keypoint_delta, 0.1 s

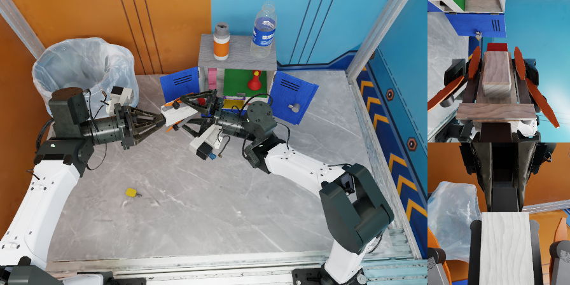R -73 564 386, -97 -14 21, 16 -98 7, 92. L -131 546 345, 93 17 31, 16 -99 5, 22. Camera 860, 0 88 47, 100 0 0

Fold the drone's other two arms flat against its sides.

R502500501500502505503494506 L499501501497523498504480501
